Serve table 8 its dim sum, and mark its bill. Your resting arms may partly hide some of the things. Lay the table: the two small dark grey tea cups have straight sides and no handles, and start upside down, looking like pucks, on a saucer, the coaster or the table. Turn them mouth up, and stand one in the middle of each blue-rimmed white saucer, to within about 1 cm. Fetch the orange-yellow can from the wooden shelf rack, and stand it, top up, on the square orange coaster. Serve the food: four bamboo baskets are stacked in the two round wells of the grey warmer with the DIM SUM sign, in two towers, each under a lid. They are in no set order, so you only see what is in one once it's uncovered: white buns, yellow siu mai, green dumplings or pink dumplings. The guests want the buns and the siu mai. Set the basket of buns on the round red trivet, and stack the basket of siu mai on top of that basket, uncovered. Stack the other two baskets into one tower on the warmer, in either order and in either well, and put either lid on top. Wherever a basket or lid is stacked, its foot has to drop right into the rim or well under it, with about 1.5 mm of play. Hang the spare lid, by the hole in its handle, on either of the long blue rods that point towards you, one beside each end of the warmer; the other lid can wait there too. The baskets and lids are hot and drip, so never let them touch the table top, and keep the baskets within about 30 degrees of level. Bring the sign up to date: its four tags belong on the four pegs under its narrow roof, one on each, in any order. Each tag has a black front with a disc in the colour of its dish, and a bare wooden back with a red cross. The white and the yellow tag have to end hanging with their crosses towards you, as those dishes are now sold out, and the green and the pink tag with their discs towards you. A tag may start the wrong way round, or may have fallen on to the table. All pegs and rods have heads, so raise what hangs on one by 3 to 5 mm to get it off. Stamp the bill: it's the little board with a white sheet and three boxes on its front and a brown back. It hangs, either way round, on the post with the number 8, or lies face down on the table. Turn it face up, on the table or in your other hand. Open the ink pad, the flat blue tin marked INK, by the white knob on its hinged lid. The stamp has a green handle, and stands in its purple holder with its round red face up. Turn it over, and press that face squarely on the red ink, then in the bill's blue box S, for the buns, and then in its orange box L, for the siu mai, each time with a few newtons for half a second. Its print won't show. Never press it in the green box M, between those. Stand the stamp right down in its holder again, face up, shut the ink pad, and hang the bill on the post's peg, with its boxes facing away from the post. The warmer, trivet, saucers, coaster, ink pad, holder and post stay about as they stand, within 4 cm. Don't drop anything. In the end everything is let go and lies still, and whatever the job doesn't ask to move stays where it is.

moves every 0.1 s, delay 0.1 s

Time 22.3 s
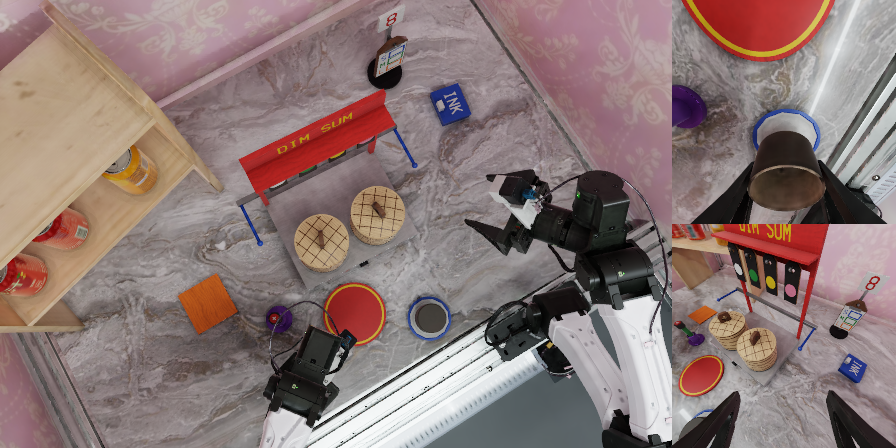C580 R558726297424549542547498588079 L488774223501600501573501431055

R499503497
R499502497
R499503497
R499502497 L500507499500500498490
R499502497 L500515498499500497490
R499502497 L501518500500500497490
R499502498 L503516504501500497490
R500502498 L504513507502501498490
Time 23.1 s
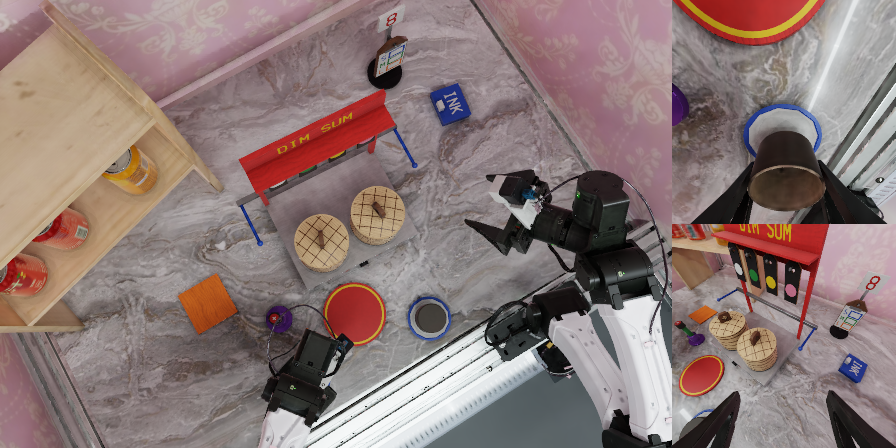C580 R558726297424549542547498588079 L487778221501600500573499432055

R500502498 L503512507
R499502498 L502509506
R499502497 L502506506
R499502498 L502503505501501499518
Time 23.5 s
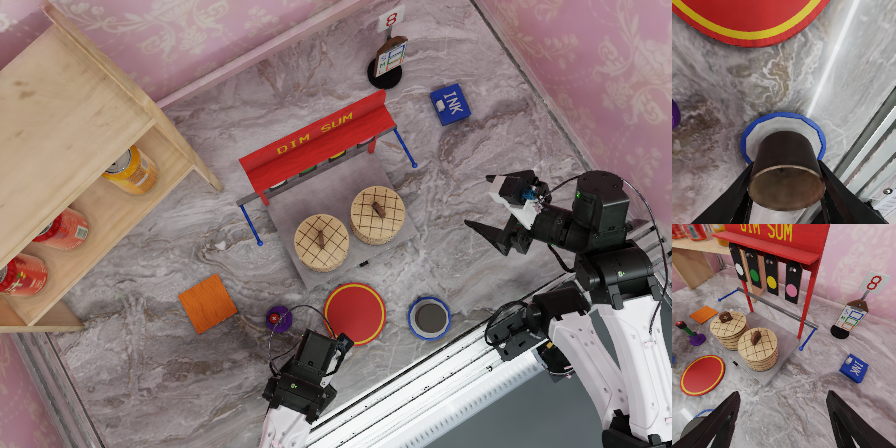C580 R558726297424549542547498588079 L488781221502600501573499432055

R500502498 L502502504501501500518
R500502498 L501502503500501500514
R500502498 L501502503
R499502498 L502482505501501499500
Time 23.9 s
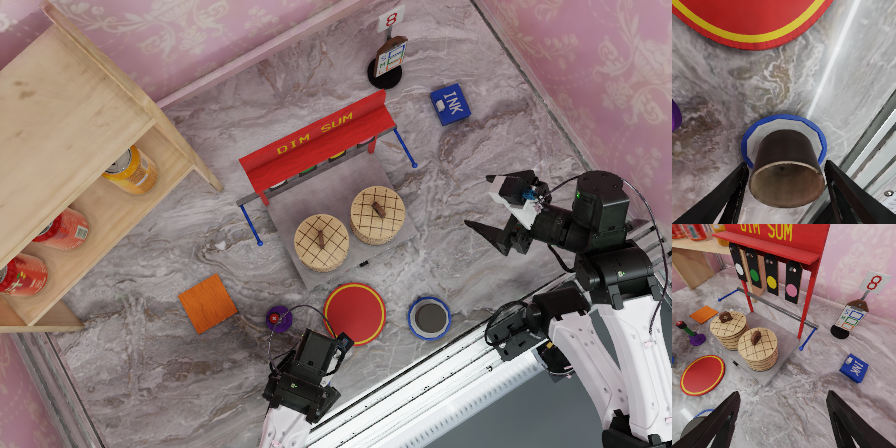C580 R558726297424549542547498588079 L488781222502600501573499432071

R499502498 L503461507502501497500
R500502498 L519453516503511493500
R500502499 L533455522503521489500
R500502499 L549471529503532486500
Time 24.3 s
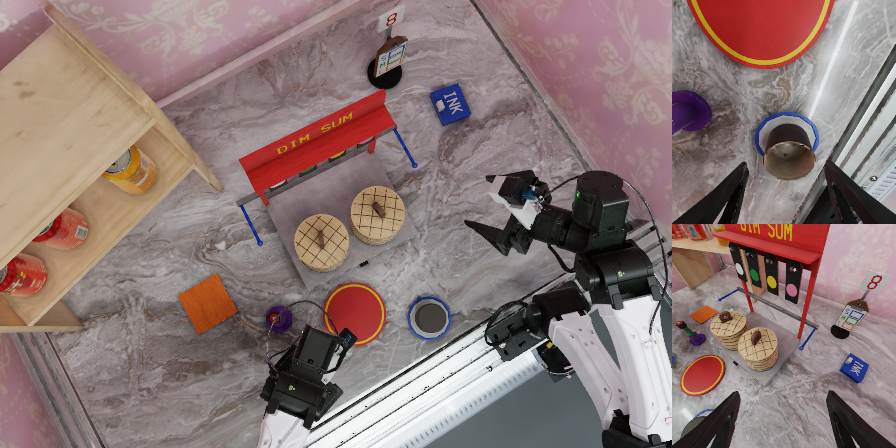C580 R558726297424549541547498588079 L492769227507600506569500428071

R499502498 L560484534504539483500
R499501498 L566490538505543481500
R499501498 L568489541508544479500
L570486541508545478500
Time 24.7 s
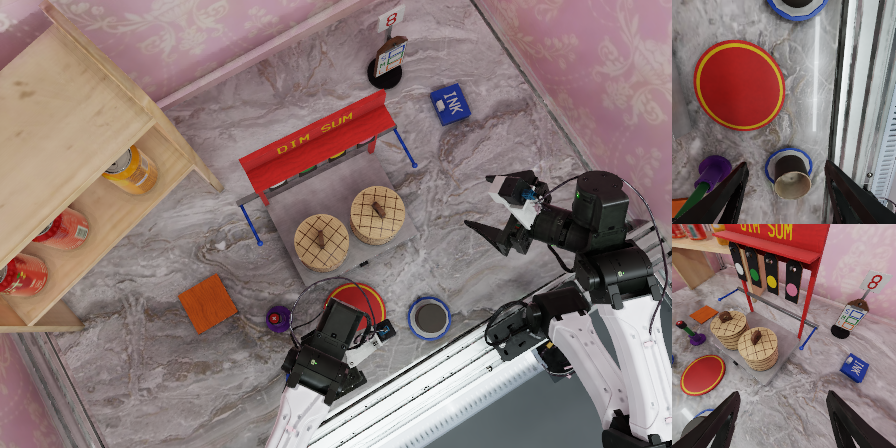C580 R558727297424549541547498588079 L508765237522598501538493408071

L570486537507546477500
L570488536507546477506
L568491534507545477506
L556503521505535482500
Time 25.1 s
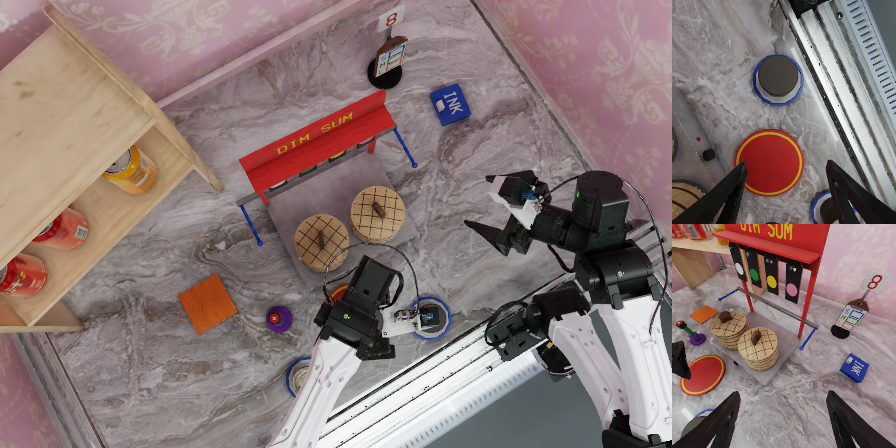C580 R558727297424549541547498588079 L528761251540591496497497400077

L544514508503525487500
L529517497500516492500
L522513498501510494500
L517510501501506494500
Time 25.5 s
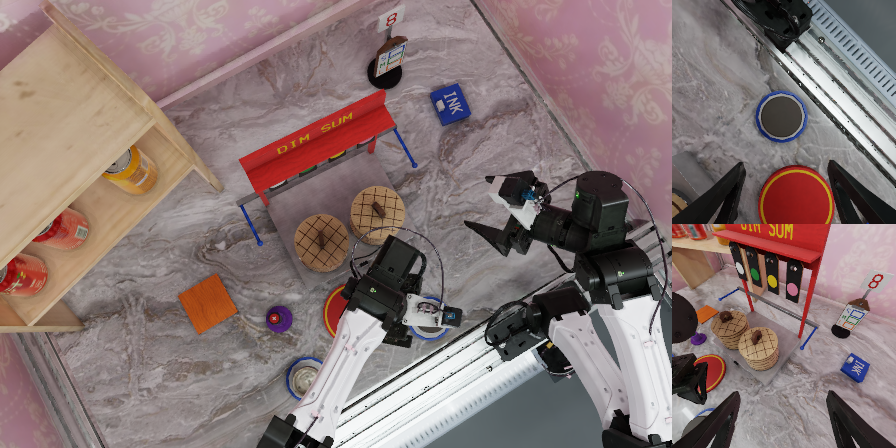C580 R558727297423550541547499588079 L537766252545589488478498403077

L516509502501504495500
L513509501500503496500
L511509499499503496500
L509508498499502497500
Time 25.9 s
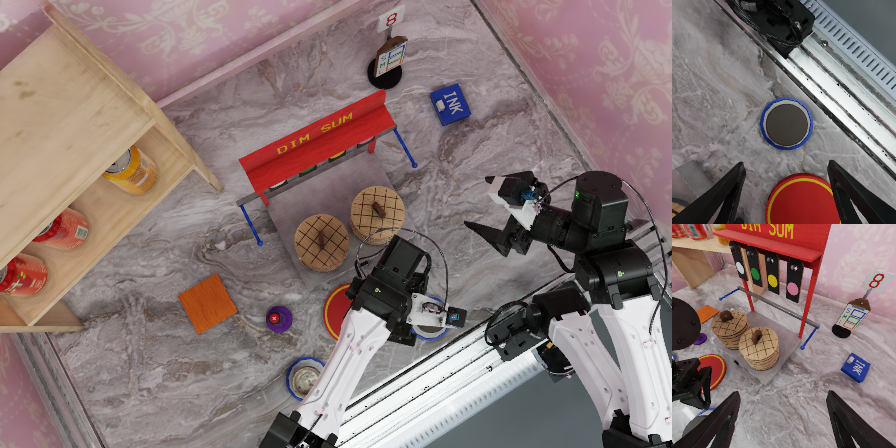C580 R558727297423550541546499589079 L539766253546588489476501403077

L508507498498502497500
L508506498498502497500
L508505499499502497500
L508505499499502497500
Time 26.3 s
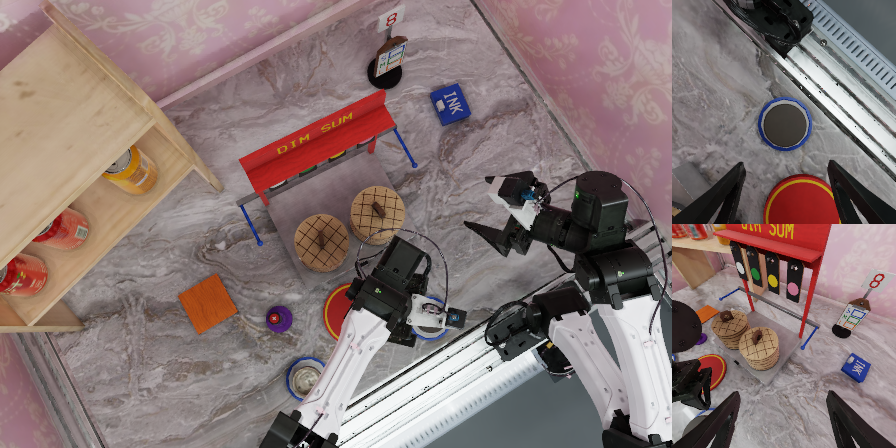C580 R558727297423550541546499589079 L539767253546588489476501403077

L508505499499502497500
L508506498498502497500
L508506498498502497500
L507506498498502498500
L506505498498502498500
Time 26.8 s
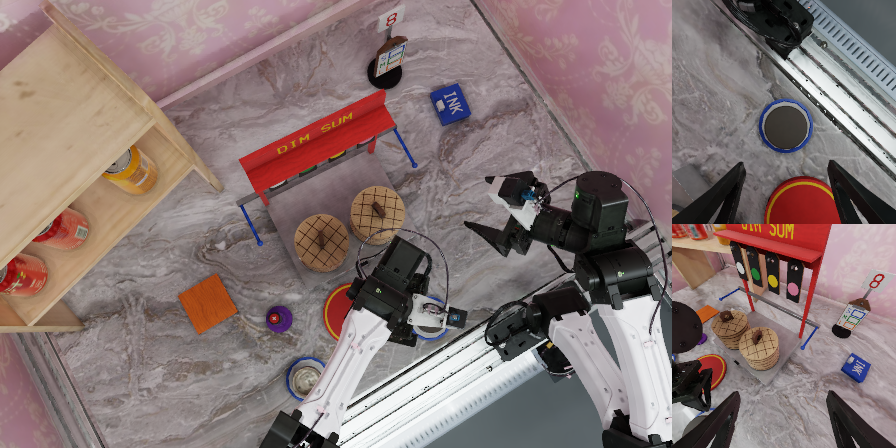C580 R558727297423550541546499589079 L539767253547588489476501403077

L505504498499502498500
L505504499499502498500
L505504499
L505504499
L505504499
L505504499
L505504499
L505504499
L505503499
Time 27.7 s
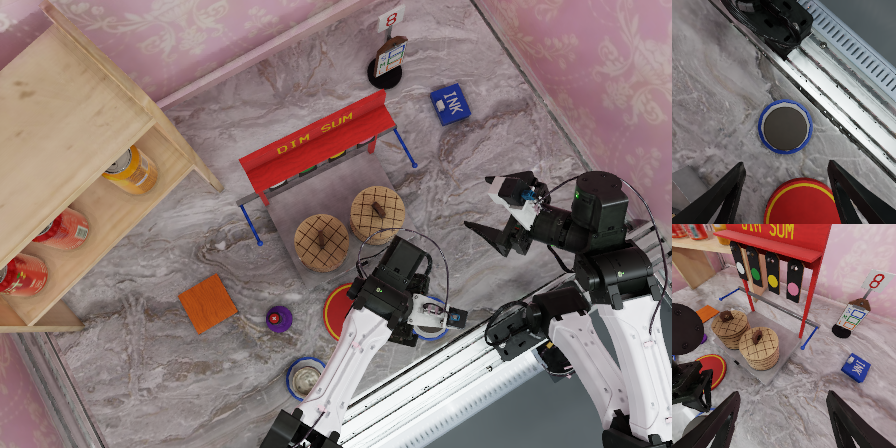C580 R558727297423550541546499589079 L540768253547587488476500403077

L504502499
L502500500
L502499501
hold
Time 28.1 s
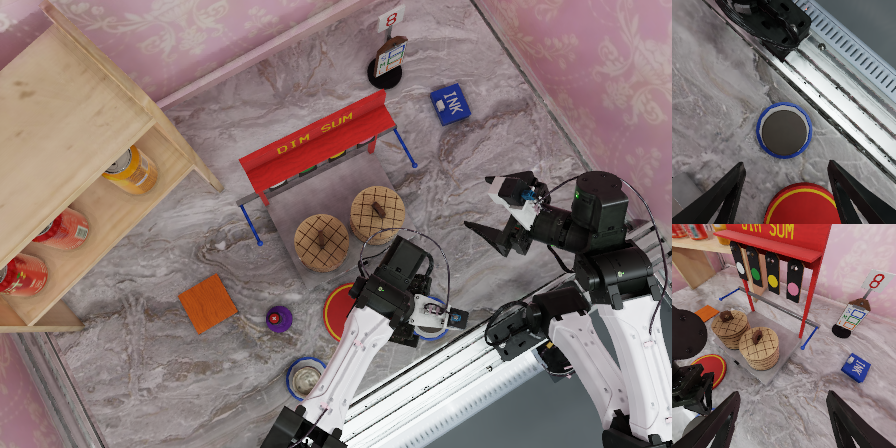C580 R558727297423550541546499589079 L541768252548587487475500403077

hold
L506512499
L512525497500500501500
L515532495
L516532496
L512523500
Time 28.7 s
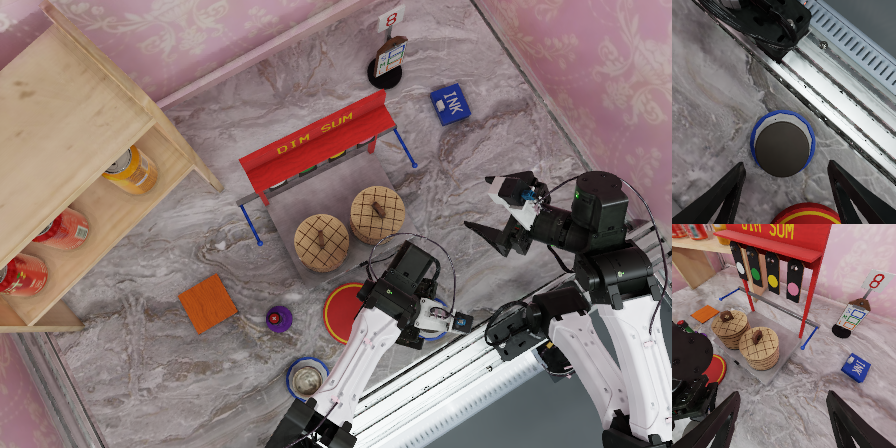C580 R558727297423550541546499589079 L545777249547587484472498404077

L509515504502497500500
L506511505502497500500
L505511504502497501500
L502509503501497501500
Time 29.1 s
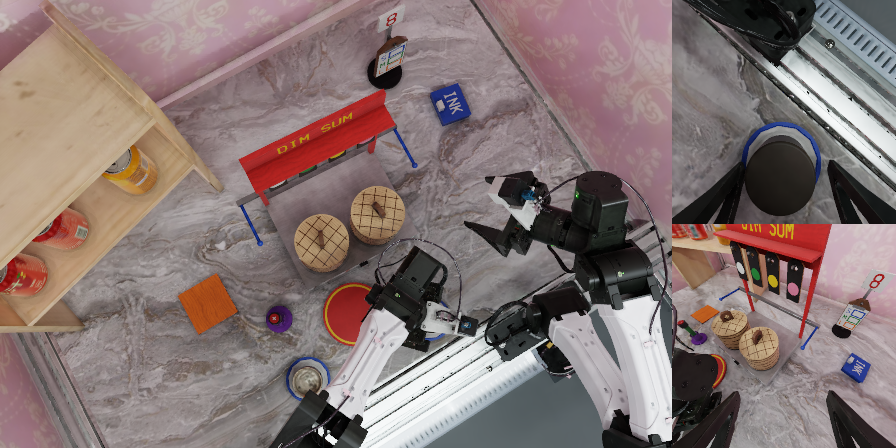C580 R558727297423550541546499589079 L548780250548586486472500404077

L500506502
L499502503500498501465
L500500503500498501465
L499500503500498501480
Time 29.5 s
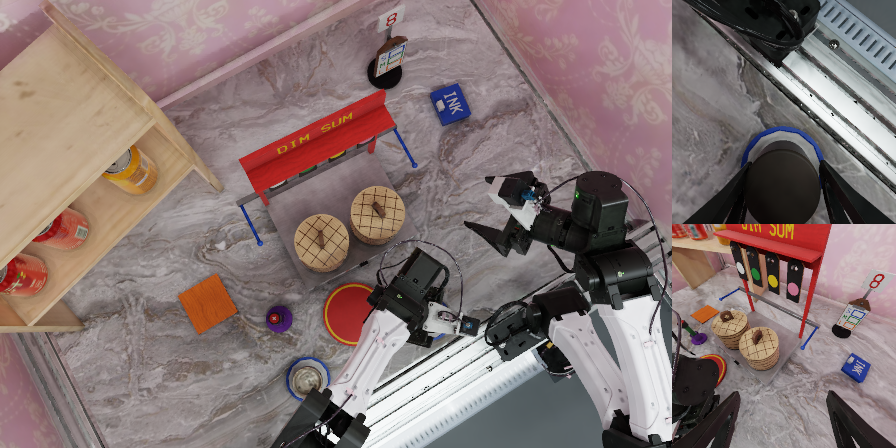C580 R558727297423550541546499589079 L549781250549586486473500404055

L499500503500498501488
L498476505500497499488
L497451507500496498488
L488441506491488491490
L480436504483481484490
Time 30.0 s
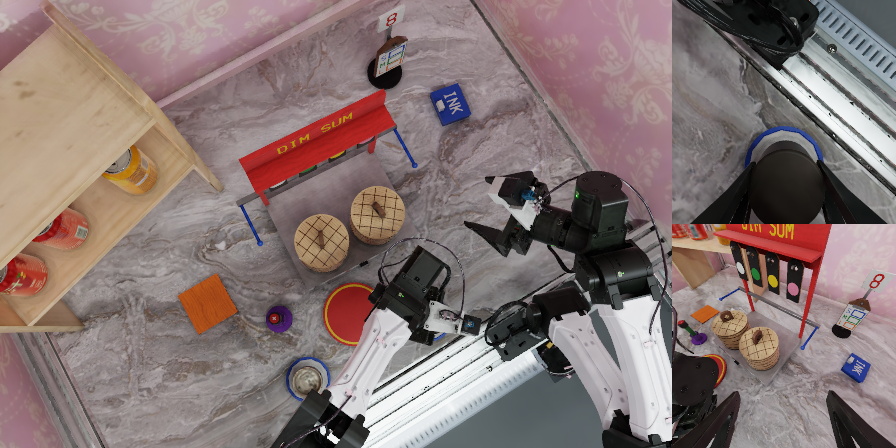C580 R558727297423550541546499589079 L549776250550585485474498403055

L473438506477475478490
L474443508475473474490
L479446505473473472490
L482446503472473471490
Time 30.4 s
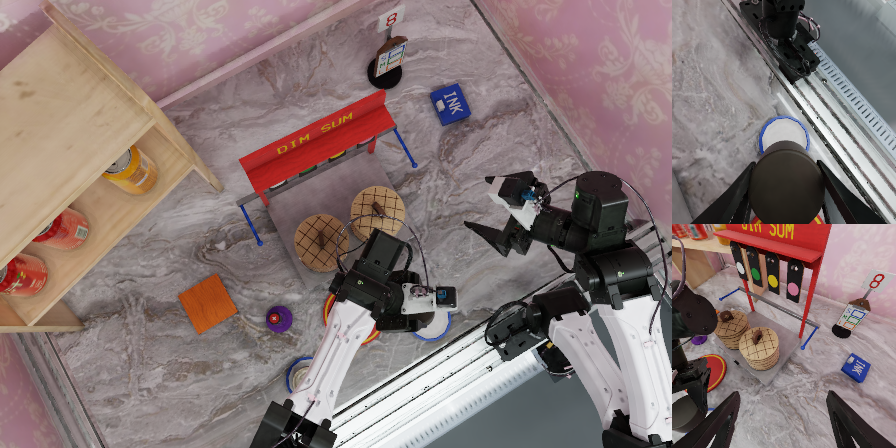C580 R558727297423550541546499589079 L538762254572567483502473404055

L484441506473473470490
L483438508474473469490
R489495483504492507500 L483439510476475470490
R477489465508484515500 L483441510478476471490
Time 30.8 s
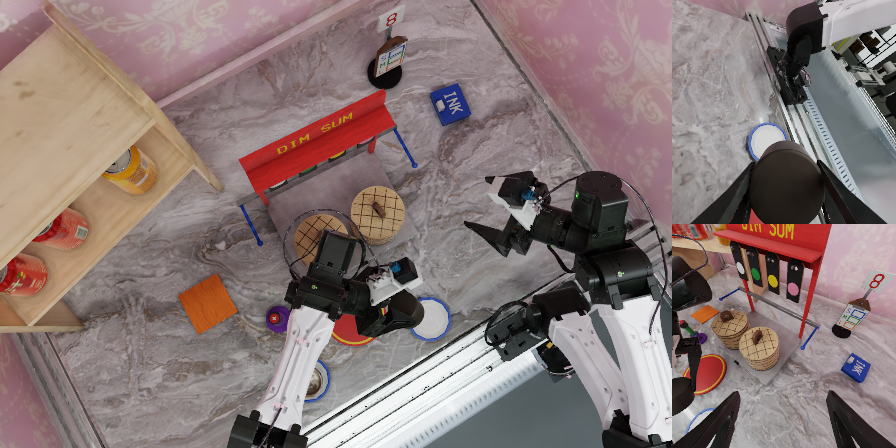C580 R558727296423549540545499589079 L532753255588546490517447417055

R466483447512477522500 L486445511481479474490
R460473441516474527500 L487449512484482476490
R457465440517472531500 L488450514488484479490
R457463443516473532500 L487452514490485481490
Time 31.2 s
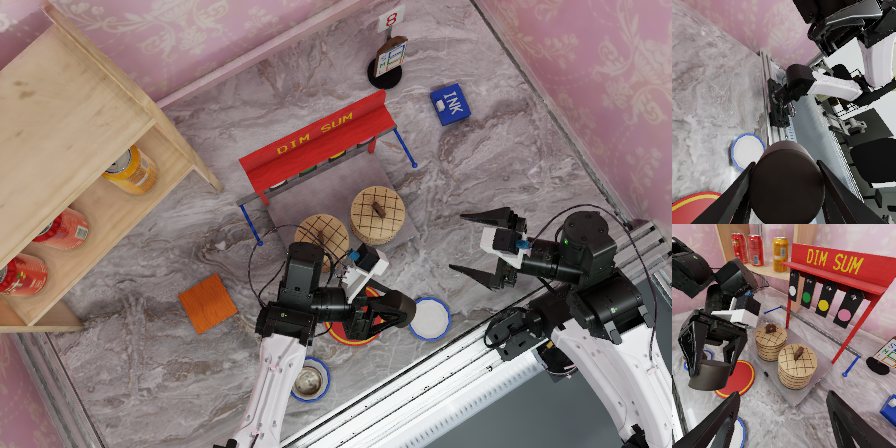C580 R545726274405526516514493599079 L528745256597525502521425437055

R459464464512483527505 L485452515491484482490
R461464484509494522505 L484451516492482482490
R471467505506504516500 L482448516492480481490
R479475515504509511500 L480444516491479480490
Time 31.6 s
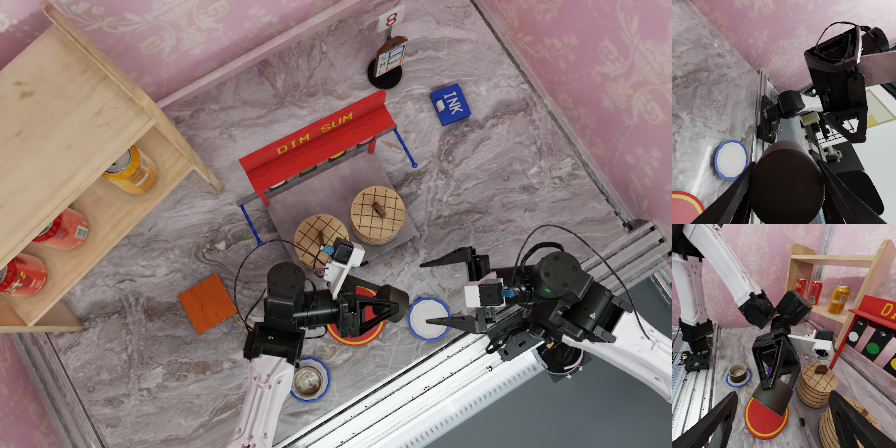C580 R532722259401509491490487599083 L524739258598513514517412456055

R486480517503510509500 L477440518488475478490
R488483514502508507500 L475436518486473476490
R491487511501506506500 L477443516489476479490
R495489510501506505500 L480450514492479482490
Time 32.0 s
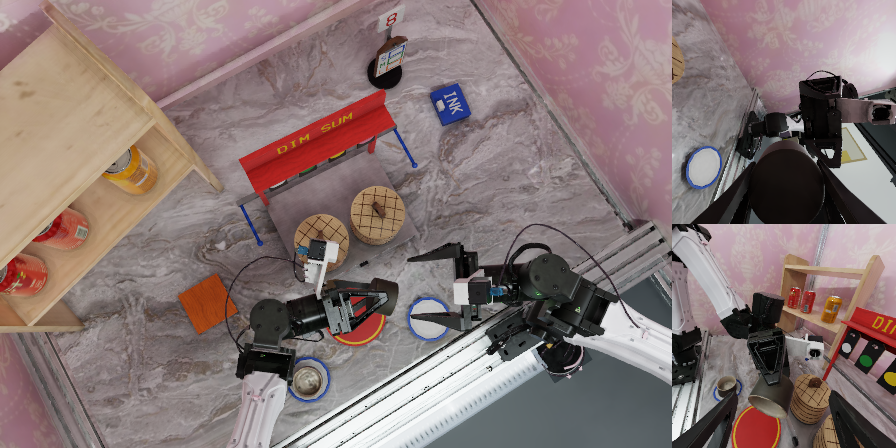C580 R529719262400505495495485599083 L519730261595501532508403478055

R498488509501506505500 L483459512497483487490
R499490507501505504500 L485467510498486490490
R499491507501504504500 L486471509501487491490
R499491507501504503500 L486473508502488492490
